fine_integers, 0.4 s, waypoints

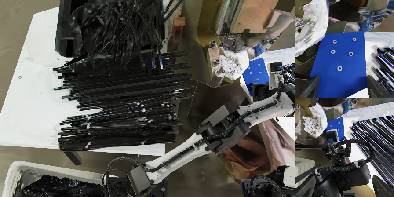R 273 -269 307, 45 2 -89, 2 -100 -1, 94. L 371 -228 90, 82 14 -55, 18 -98 2, 75. Camera -160 190 963, 47 1 -88, 1 -100 0
27341,-26948,30717,-30383,-216,-7248,9400,37128,-22796,8998,-26983,-2519,-14459,7523

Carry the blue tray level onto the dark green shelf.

27334,-26943,30723,-30380,-214,-7248,9400,40515,-20144,8424,-25974,-3171,-14776,5604
